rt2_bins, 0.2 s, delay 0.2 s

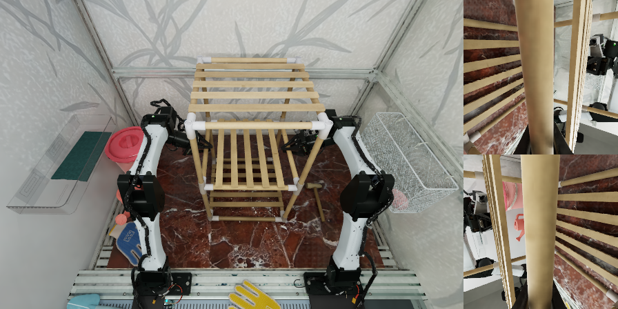R 426 -154 253, 9 87 -49, 0 -49 -87, 16. L 427 149 261, 8 -86 -50, 1 -50 87, 17. Camera -120 64 893, 63 -1 -78, 0 -100 1

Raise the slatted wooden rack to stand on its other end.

0 128 128 127 129 128 128 255 128 128 128 129 128 128 255
